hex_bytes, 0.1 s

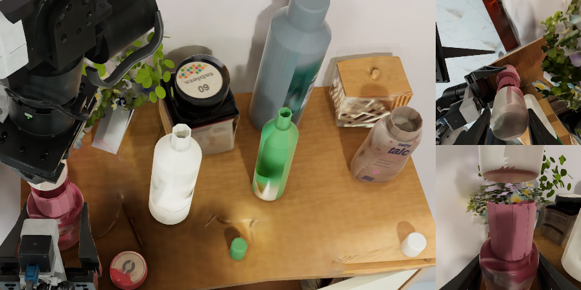R -133 688 313, -2 -11 99, 100 1 2, 62. L -131 562 319, -17 98 7, 30 -1 95, 47. Camera 759, 7 85 52, 100 -8 0

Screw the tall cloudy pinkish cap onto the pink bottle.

800800800800800800883800800800800800800ABE
